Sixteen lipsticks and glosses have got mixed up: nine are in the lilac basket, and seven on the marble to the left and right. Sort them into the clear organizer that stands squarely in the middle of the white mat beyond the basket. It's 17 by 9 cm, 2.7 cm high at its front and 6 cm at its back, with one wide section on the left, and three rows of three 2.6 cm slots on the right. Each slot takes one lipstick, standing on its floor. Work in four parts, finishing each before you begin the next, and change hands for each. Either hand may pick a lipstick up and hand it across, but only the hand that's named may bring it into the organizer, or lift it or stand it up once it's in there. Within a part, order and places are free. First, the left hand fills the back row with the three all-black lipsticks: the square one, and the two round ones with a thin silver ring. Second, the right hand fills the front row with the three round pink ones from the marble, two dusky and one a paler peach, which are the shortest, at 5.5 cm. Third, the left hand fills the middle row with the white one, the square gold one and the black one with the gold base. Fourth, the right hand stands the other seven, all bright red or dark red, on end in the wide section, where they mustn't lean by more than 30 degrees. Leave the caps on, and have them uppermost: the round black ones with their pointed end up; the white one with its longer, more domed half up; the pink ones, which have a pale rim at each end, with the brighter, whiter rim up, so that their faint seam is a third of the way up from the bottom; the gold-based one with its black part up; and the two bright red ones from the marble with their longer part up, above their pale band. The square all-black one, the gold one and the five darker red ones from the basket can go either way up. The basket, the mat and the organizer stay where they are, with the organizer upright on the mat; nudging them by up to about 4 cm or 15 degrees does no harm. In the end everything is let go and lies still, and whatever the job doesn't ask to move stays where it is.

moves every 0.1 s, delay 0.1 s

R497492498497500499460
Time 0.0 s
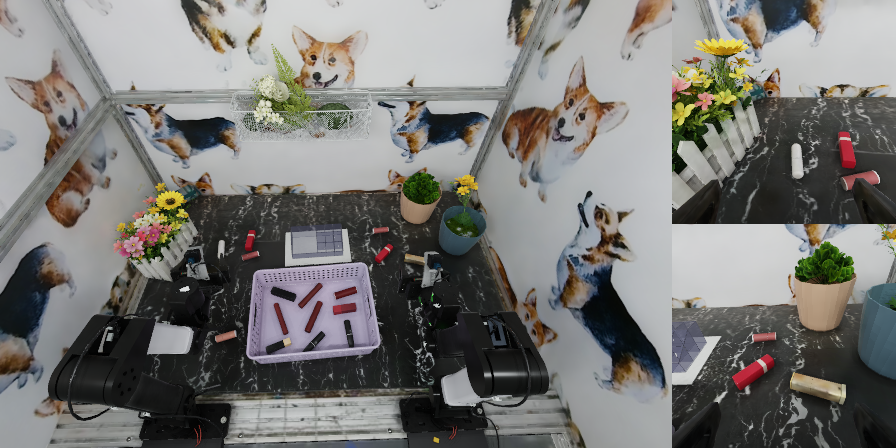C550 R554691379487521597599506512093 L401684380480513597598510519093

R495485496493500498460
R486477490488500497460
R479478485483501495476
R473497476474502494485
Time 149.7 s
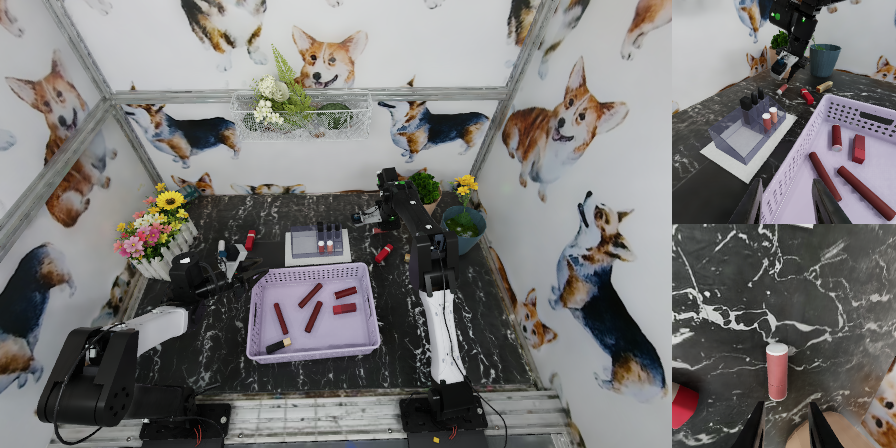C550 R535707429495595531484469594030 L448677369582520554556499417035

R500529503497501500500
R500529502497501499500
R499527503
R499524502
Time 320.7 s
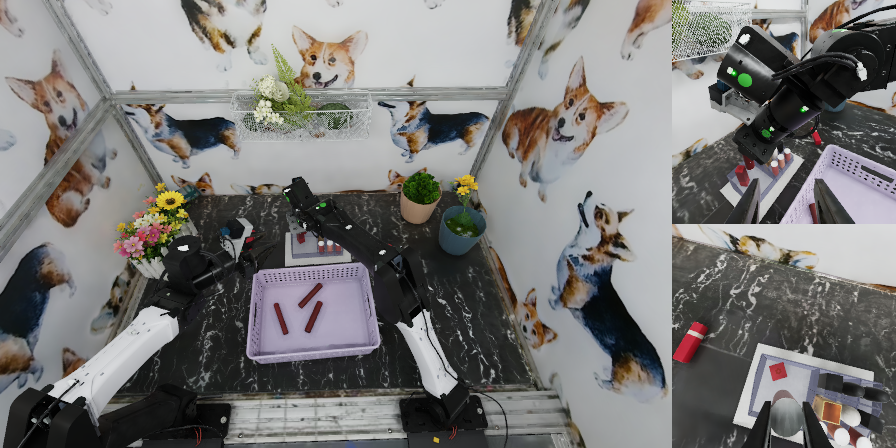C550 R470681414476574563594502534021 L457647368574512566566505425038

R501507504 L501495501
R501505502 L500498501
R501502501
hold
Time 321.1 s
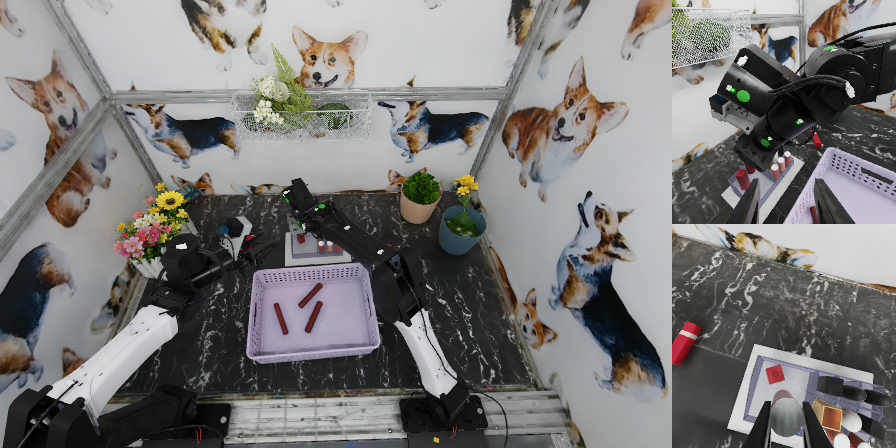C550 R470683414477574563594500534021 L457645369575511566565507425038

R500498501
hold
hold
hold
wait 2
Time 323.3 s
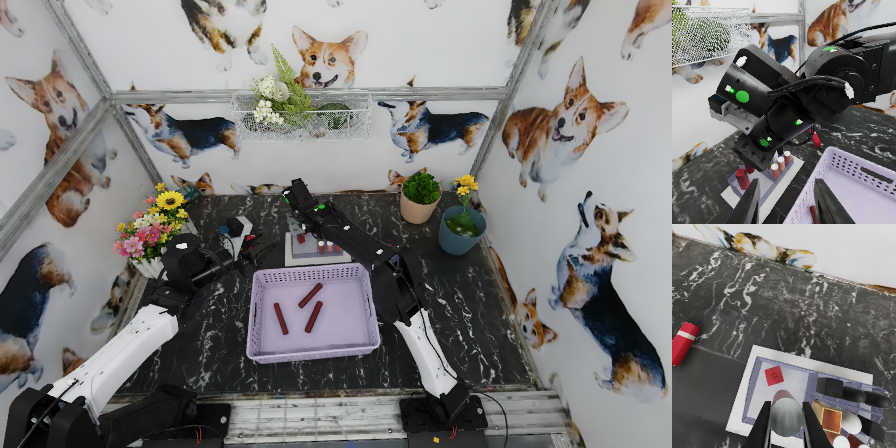C550 R470683415478574564594499534021 L457645369575511565565506424038

R501512501
R501511501
R500511501
R500511501
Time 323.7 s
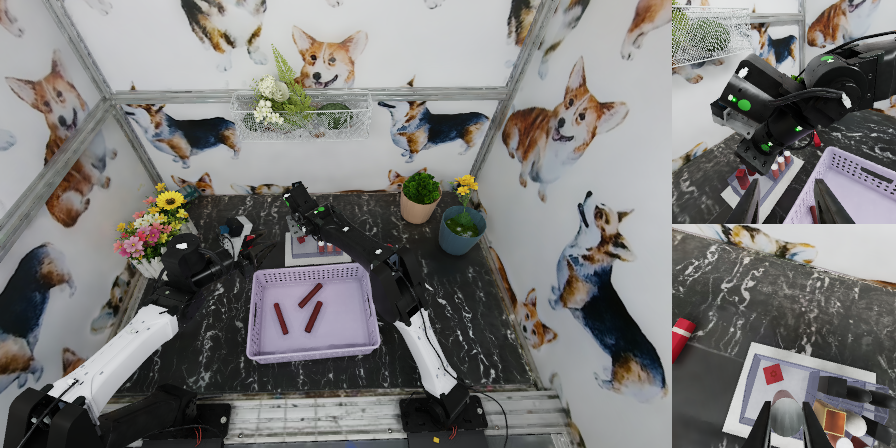C550 R470686415478574563594499534021 L457645369575511565565506424038

R500512501
R500512501
R501510501
R500509501
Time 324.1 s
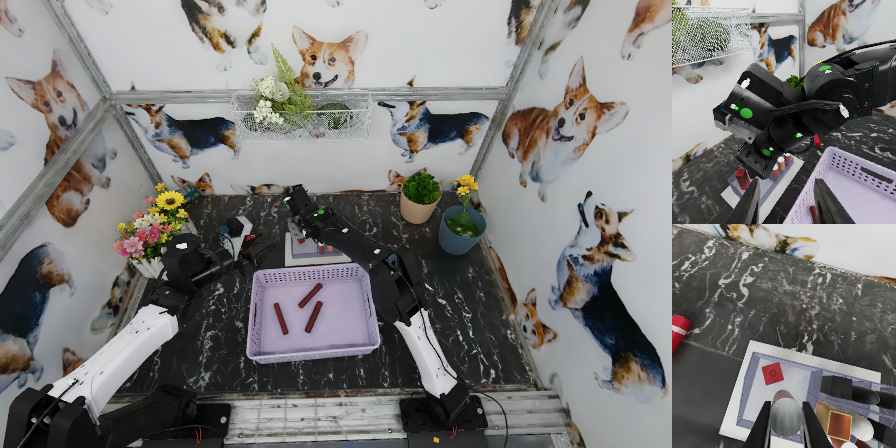C550 R470689415478575563594499534021 L457645369575511565565506424038

R500510501
R500510501
R501512501
R501513501
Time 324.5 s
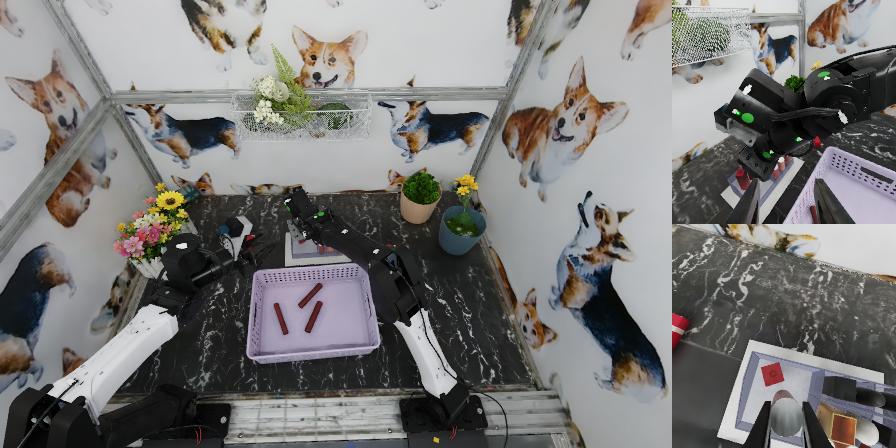C550 R470690415478574563594499534021 L457645369575511565565506424038

R501513500
R501514500
R500513501
R500513501
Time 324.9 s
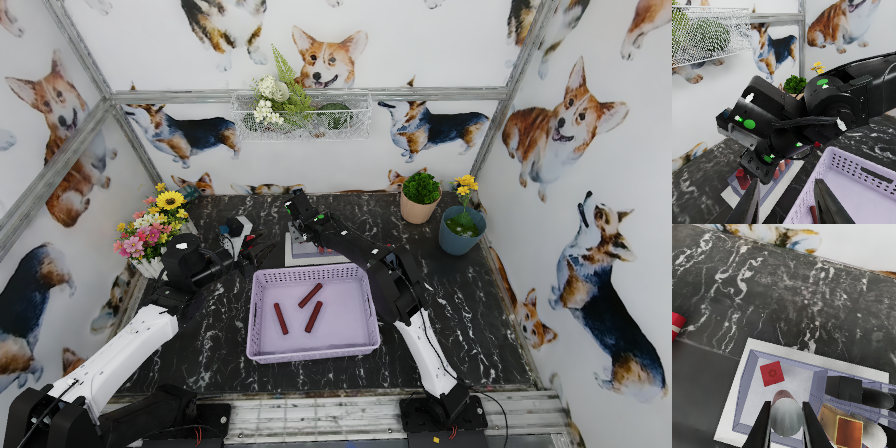C550 R470693415478574563594499534021 L457645369575511565565506424038

R501513501
R501514500
R501513500
R501514501
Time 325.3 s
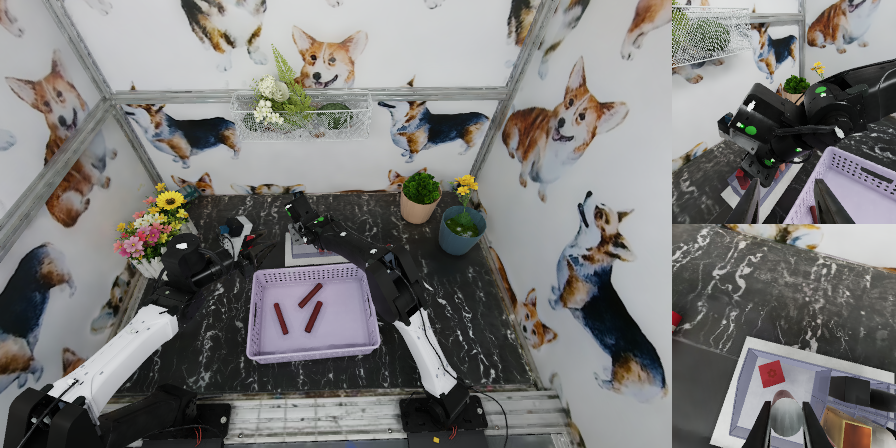C550 R470696415478574563594499534021 L457645369575511565565506424038

R501514501
R501512500
R501511500
R501510500
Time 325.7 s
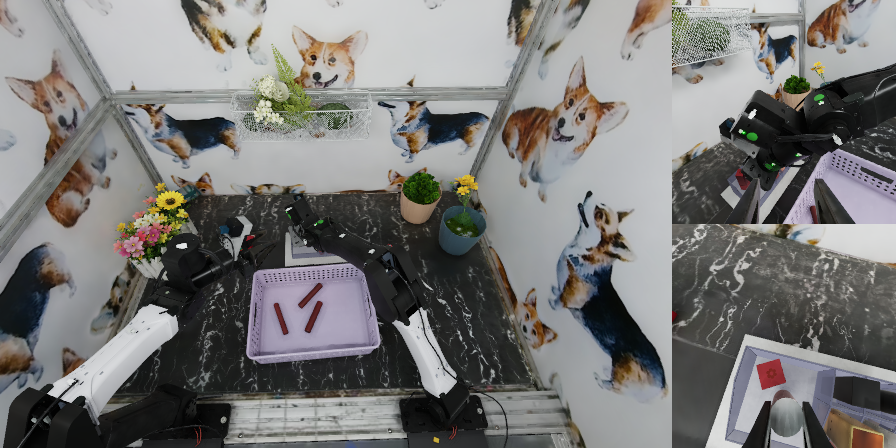C550 R470698415478574563594499534021 L457645369575511565565506424038

R501510500
R501511500
R501511500
R502511500
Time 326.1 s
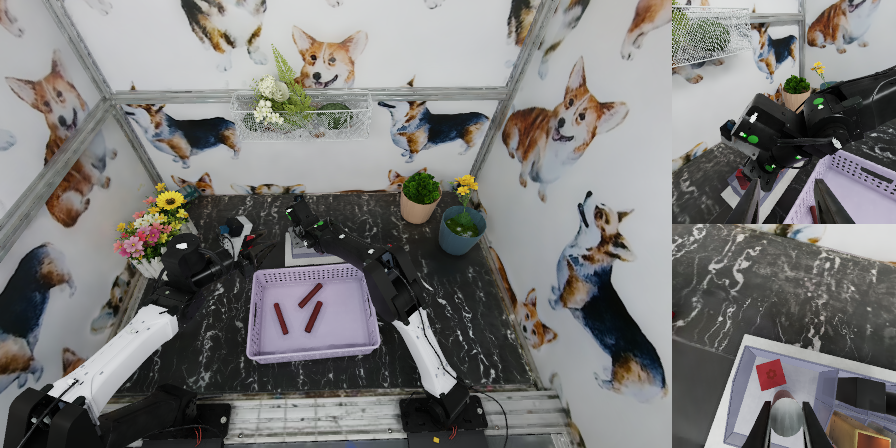C550 R470699415478574564594499534021 L457645369575511565565506424038

R502509499
R502508499
R501506500
R502506500
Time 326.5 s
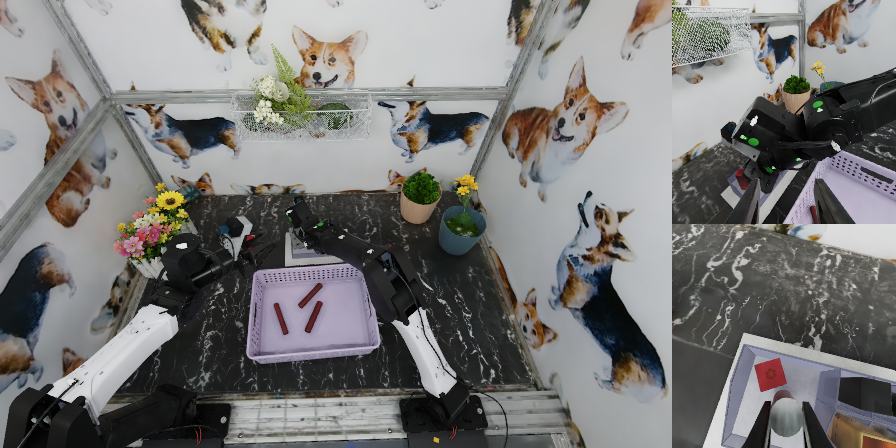C550 R470700415478574563594499534021 L457645369575511565565506424038

R502506500
R502506500
R501505499
R501503499
hold
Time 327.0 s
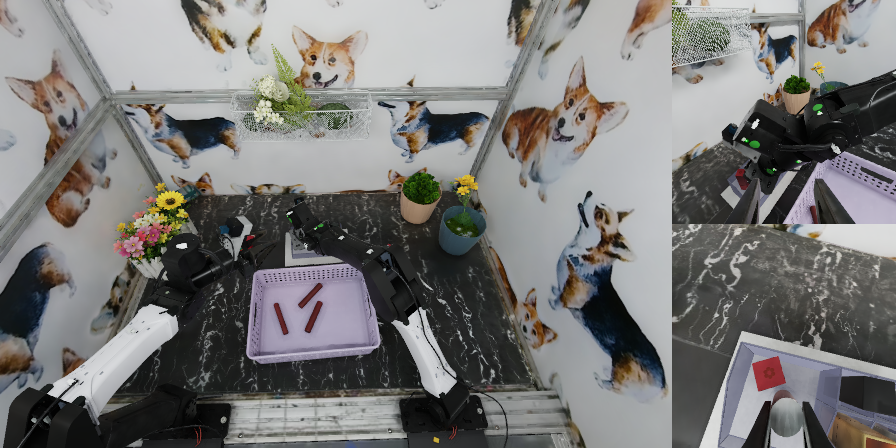C550 R470702415478574564594498534021 L457645369575511565565506424038

hold
hold
hold
R500501499499500499514
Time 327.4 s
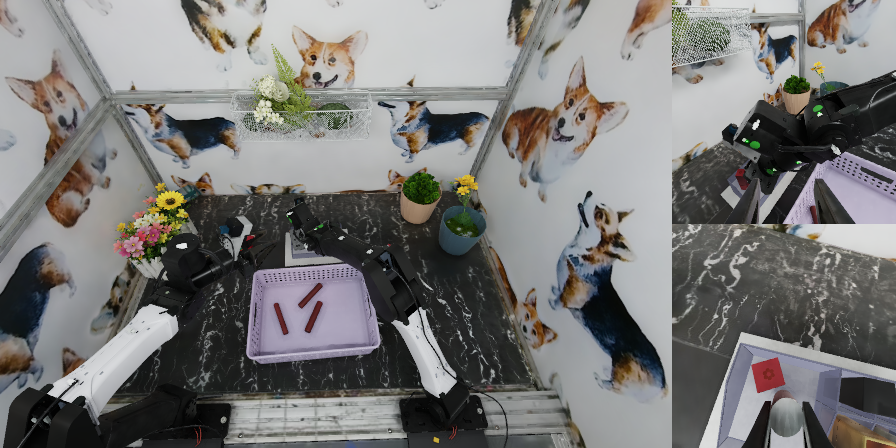C550 R470702415478574564594498534021 L457645369575511565565506424038

R500501499499500499513
R500501499499500499510
R500501499
hold
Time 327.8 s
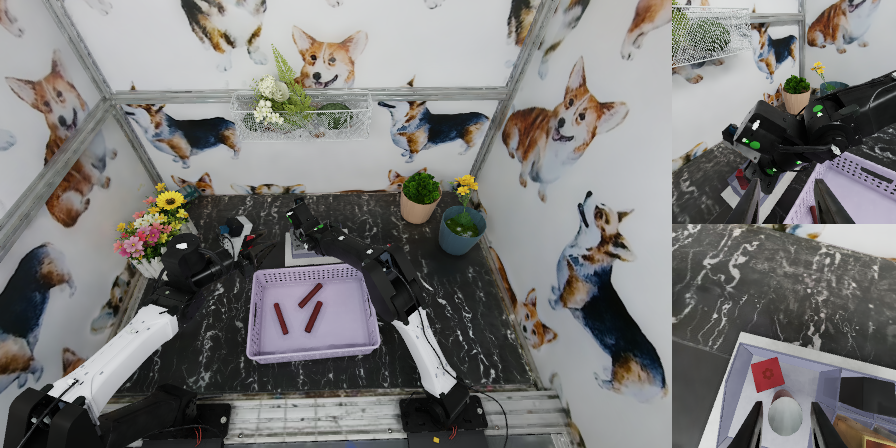C550 R471702415479574564594498534033 L457645369575511565565506424038

hold
R499497501
R498496501
R500494502
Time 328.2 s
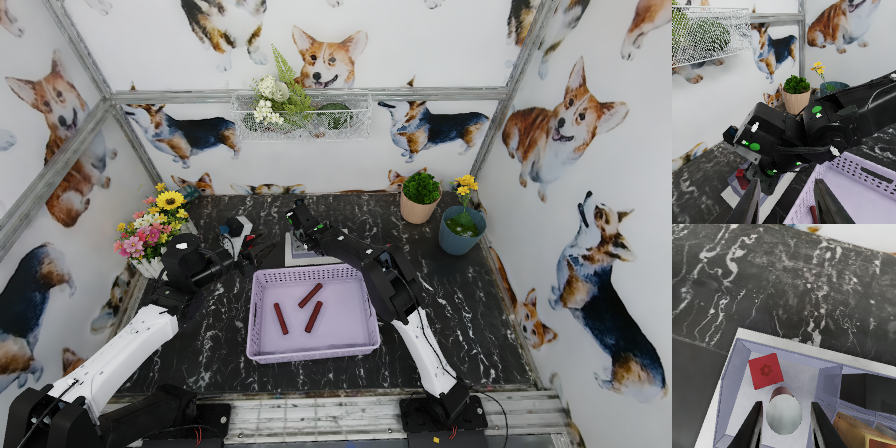C550 R471703415479575563594498534033 L457645369575511565565506424038

R501494502
R501492501
R501489501
R501485501
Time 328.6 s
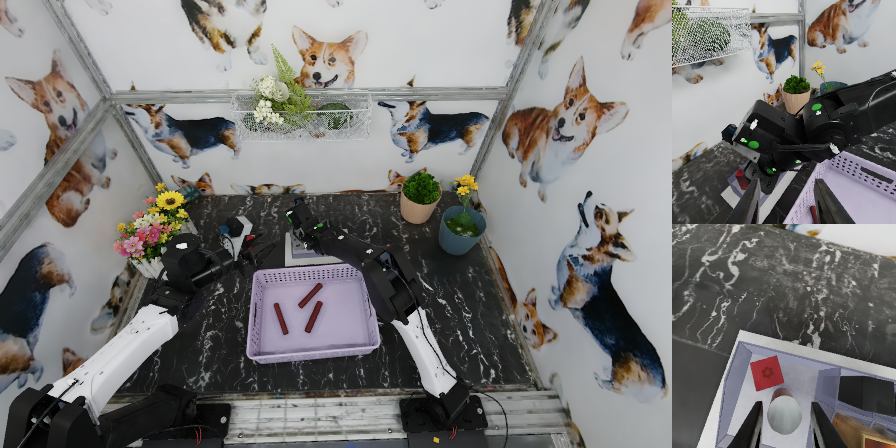C550 R471702415479575563594497534033 L457645369575511565565506424038

R502480501
R505474500501502501527
R508470499500504501527
R523470495499510502514
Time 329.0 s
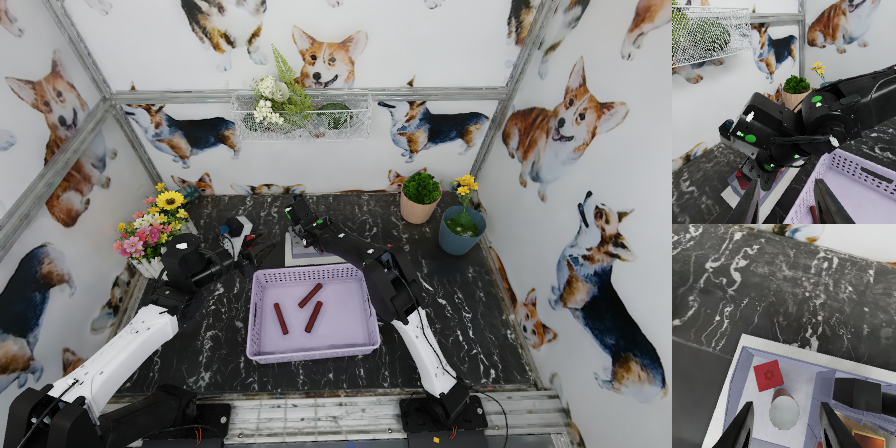C550 R471699415479575563594497534046 L457645369575511565565506424038

R536468493498517503500
R532470492499516503500
R541472493499519503500
R552478493498523502500
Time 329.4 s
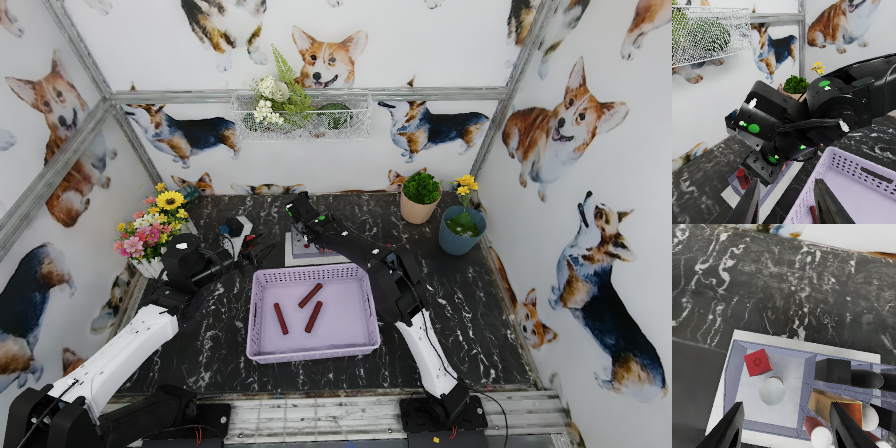C550 R475694413485577562597499525060 L457645369575511565565506424038

R546484493498519501500
R545485491498520502500
R544485489498521503500
R536486489499517503500
